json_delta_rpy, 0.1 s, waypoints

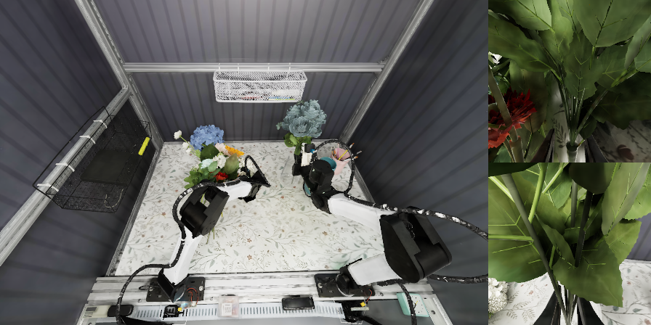R 455 -185 212, 98 13 -14, 14 -99 2, 17. L 417 134 23, 55 58 -60, -7 -69 -72, 29. Camera -51 59 790, 63 -1 -78, -2 -100 0

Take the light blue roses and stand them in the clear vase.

{"right": {"position": {"x": 0.4, "y": 0.2, "z": 0.6}, "rotation": {"roll": 0.1, "pitch": -0.8, "yaw": 0.6}, "grip": 0.53}, "left": {"position": {"x": -2.5, "y": 1.8, "z": -5.9}, "rotation": {"roll": 0.3, "pitch": 2.0, "yaw": -0.2}, "grip": 0.00}}
